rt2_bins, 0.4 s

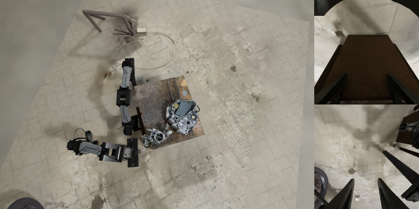R -264 -286 509, 1 0 -100, 98 22 1, 52. L 36 -91 228, 41 9 -91, -17 99 2, 91. Camera 180 -331 1798, 2 25 -97, 100 -7 0

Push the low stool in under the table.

0 128 128 128 128 128 128 111 142 132 128 129 126 128 2
